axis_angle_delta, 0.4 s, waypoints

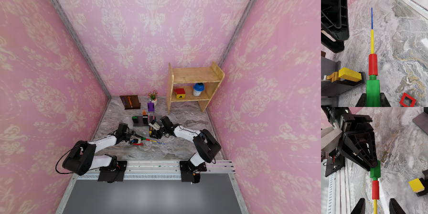R 208 16 119, -7 83 -55, 82 -26 -51, 32. L 194 103 77, 8 -88 -48, -85 19 -49, 18. Camera -111 -54 898, 62 0 -79, 0 -100 0

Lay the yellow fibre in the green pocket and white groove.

right position: 4.6 -3.9 2.6; rotation: -0.39 -0.58 -0.72 13.3; gripper: 2.4
left position: 0.0 0.0 0.0; rotation: 0.24 0.97 -0.10 0.1; gripper: 0.2
